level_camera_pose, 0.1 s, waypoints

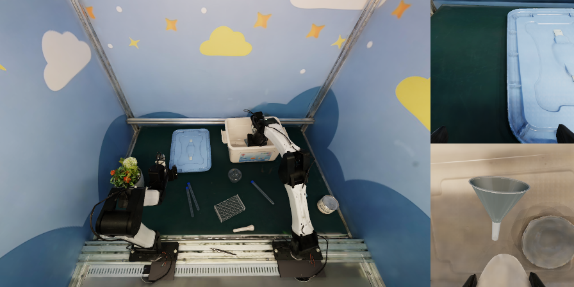R 224 800 643, -7 96 26, 100 7 2, 43. L -267 814 499, -10 48 87, 99 1 11, 96. Camera 884, 0 77 64, 100 0 0
R556700411493596526600507502043 L433703375490548587599501511096

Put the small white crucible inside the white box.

R555703413493596527600507501037
